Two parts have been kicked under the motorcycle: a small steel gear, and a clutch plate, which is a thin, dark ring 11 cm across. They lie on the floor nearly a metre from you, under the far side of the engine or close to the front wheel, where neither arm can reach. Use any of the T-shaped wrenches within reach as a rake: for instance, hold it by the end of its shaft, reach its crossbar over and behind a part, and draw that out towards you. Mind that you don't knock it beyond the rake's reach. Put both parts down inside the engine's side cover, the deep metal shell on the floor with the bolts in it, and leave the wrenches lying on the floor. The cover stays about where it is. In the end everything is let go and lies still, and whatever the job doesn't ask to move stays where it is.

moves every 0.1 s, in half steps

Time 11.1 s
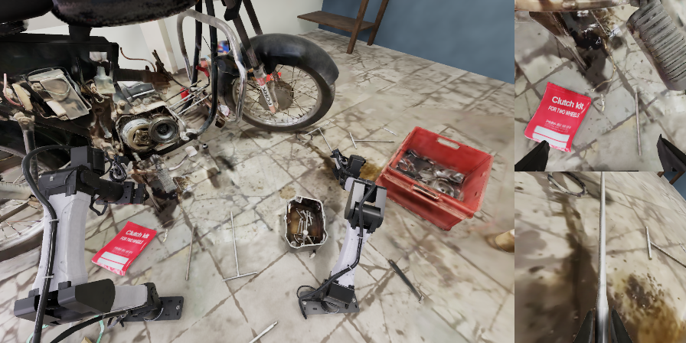C549 R606702434512545589586451513014 L394648347501589545600498502092

R506522527496512497490
R507526523496512499490
R507528521496514501490
R507526521494514501490
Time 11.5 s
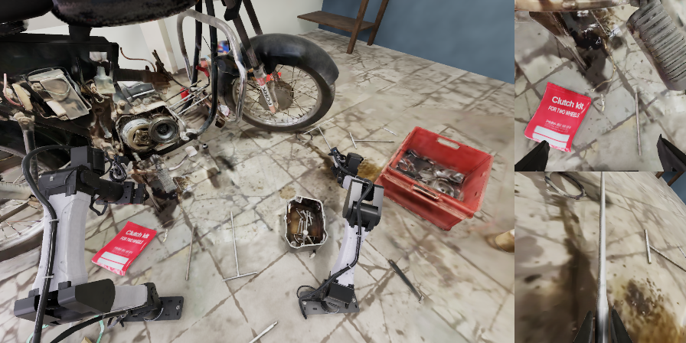C549 R605702437513545589586450513014 L394648347501589545600498502092

R507524519496514501490
R508524515496512501490
R510524512496512501490
R511522508498512502490
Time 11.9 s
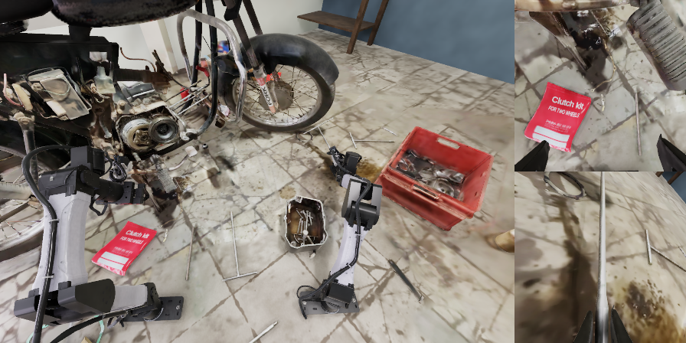C549 R605702439514545588585450512014 L394648347501589545600498502092

R511524506497512504490
R509526505495512503490
R509524505495512503490
R507520505498510502490
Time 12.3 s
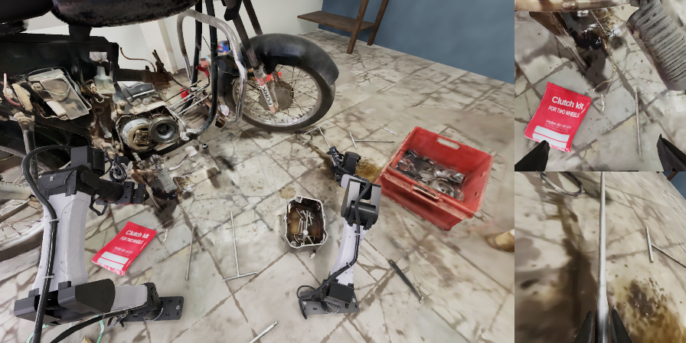C549 R605704439516546587586451511014 L394648347501589545600498502092

R508512503498506502490
R506504501
R504496503
R502496502
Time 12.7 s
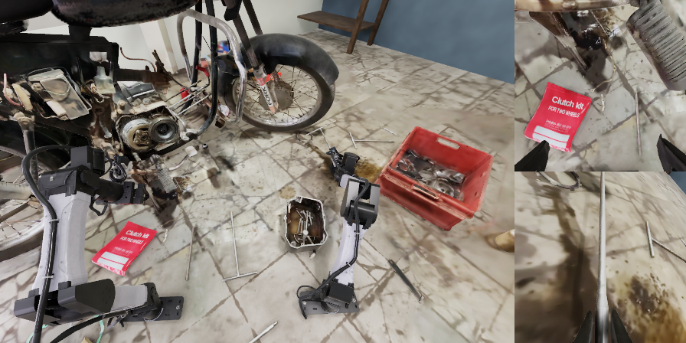C549 R606705440518547587587451509014 L394648347501589545600498502092

hold
hold
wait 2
R498516500496500499490
R496530501494500499490
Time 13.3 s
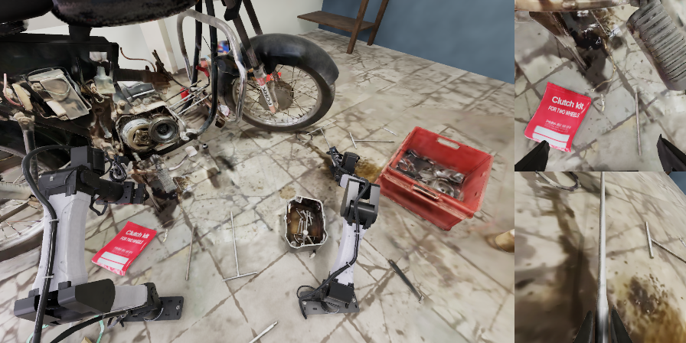C549 R606705440518547587587451509014 L394648347501589545600498502092

R495542503490500498490
R493550503488500498490
R494536489490498496490
R496530473490498496490
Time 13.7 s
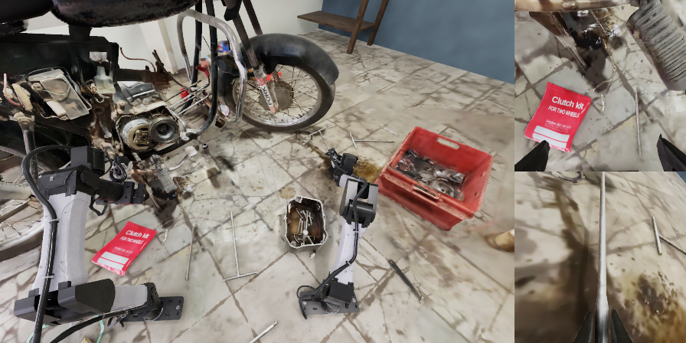C549 R606709441517549585587452510014 L394648347501589545600498502092

R497528451488496496490
R499524431486494496490
R496518406486488496490
R498512394487484492490
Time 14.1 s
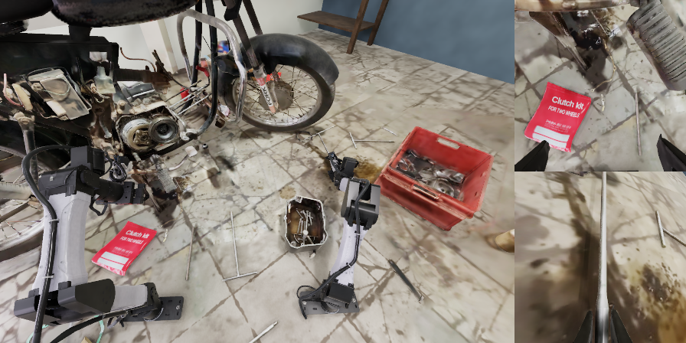C549 R605711433516551585588453512014 L394648347501589545600498502092

R500512407489484492490
R498510407491480493490
R493510402491478493490
R490508409493478493490
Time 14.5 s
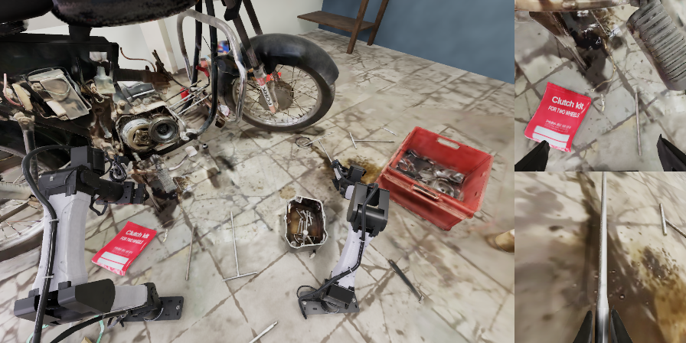C549 R606711420511553584587453518014 L394648347501589545600498502092

R488504407493478493490
R485504403495476493490
R486502411495476493490
R486502409497476493490
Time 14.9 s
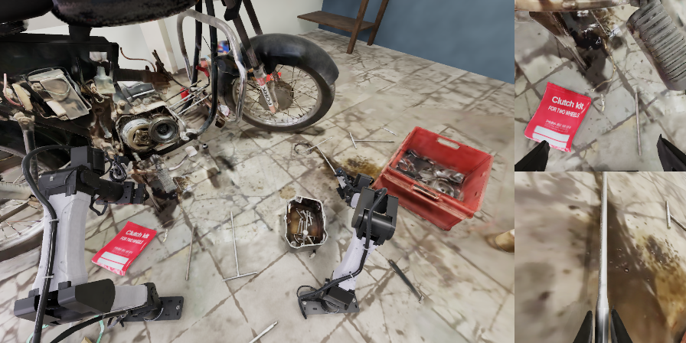C549 R606711408506554584585453525014 L394648347501589545600498502092

R484500404497476493490
R481500412497476493490
R482498410499476494490
R479500404499474496490
